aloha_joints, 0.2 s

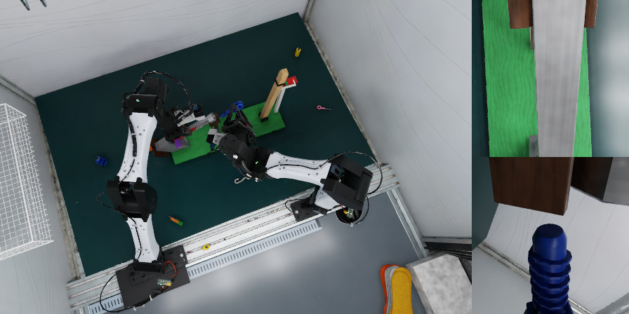R joints 47 89 49 16 61 -100, 366 -121 204, 95 -26 -19, 30 46 83, 27. L joints -24 130 126 -83 26 67, 380 54 137, -13 -42 -90, -99 6 12, 28. Camera 9 12 1093, 23 -8 -97, -34 -94 0
[-0.423, 2.268, 2.200, -1.453, 0.454, 1.173, 0.30, 0.826, 1.551, 0.849, 0.282, 1.065, -1.752, 0.30]

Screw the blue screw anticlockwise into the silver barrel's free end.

[-0.423, 2.268, 2.200, -1.453, 0.454, 1.173, 0.00, 0.832, 1.551, 0.866, 0.333, 1.090, -1.751, 0.00]
